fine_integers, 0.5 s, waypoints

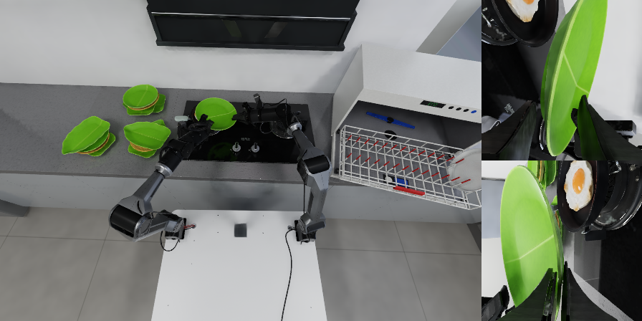R 428 29 168, 20 90 -38, -3 -38 -92, 4. L 356 139 193, 82 -34 -46, 38 -28 88, 35. Camera -177 6 865, 48 0 -88, 1 -100 1
42771,2874,16777,-19573,1573,-1795,386,35632,13950,19261,18469,10849,7843,3531

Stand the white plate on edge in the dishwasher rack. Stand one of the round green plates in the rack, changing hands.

42240,3181,16981,-19254,1552,-1369,0,35451,14143,18389,18925,10846,7814,3618
